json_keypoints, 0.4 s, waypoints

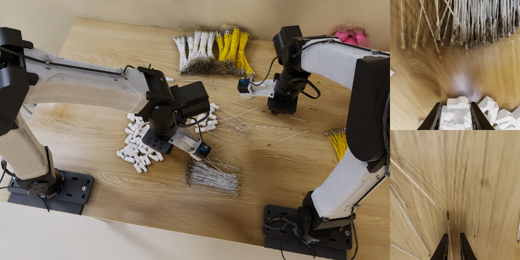R 298 -223 21, 2 0 -100, 99 -10 2, 17. L 150 46 22, 1 -2 -100, -93 36 -1, 38. Camera -102 -63 704, 40 6 -91, 16 -99 0
{"right": {"points": [295.4, -222.4, 141.3, 279.5, -220.8, 21.0, 316.1, -224.4, 21.7]}, "left": {"points": [148.7, 48.3, 142.2, 122.6, 56.4, 21.9, 176.6, 35.7, 22.7]}}

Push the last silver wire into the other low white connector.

{"right": {"points": [292.3, -223.7, 129.8, 273.5, -223.0, 9.8, 310.3, -226.5, 9.7]}, "left": {"points": [149.1, 46.5, 134.2, 120.6, 58.2, 14.5, 175.7, 37.2, 13.9]}}
